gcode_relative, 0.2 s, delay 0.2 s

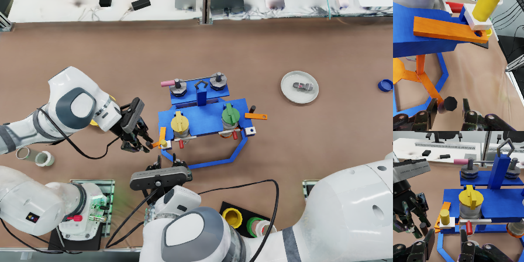R 109 128 338, 79 11 -60, 14 -99 0, 37. L 186 227 204, -35 -52 -78, -94 18 30, 36. Camera -14 30 934, 33 2 -94, 0 -100 -2

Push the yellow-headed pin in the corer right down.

T1 G91 G1 X0.5 Y0.2 Z0.0 A0.1 B0.0 C-0.1 S37.9
T2 G91 G1 X0.0 Y0.0 Z0.0 A0.0 B0.0 C0.0 S36.0
